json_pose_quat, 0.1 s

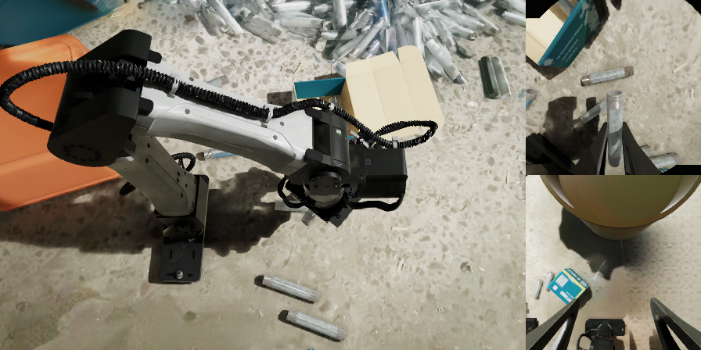R 277 -273 307, 44 0 -90, 1 -100 0, 94. L 241 262 86, 13 20 -97, 79 -62 -2, 19. Camera 145 1 750, -1 42 -91, 100 3 0
{"right": {"position": [0.277, -0.273, 0.307], "rotation": [0.000, 0.974, 0.007, 0.225], "gripper": 0.094}, "left": {"position": [0.241, 0.262, 0.086], "rotation": [0.060, -0.894, -0.432, -0.103], "gripper": 0.019}}

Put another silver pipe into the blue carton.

{"left": {"position": [0.232, 0.297, 0.105], "rotation": [0.094, -0.860, -0.497, -0.072], "gripper": 0.006}}
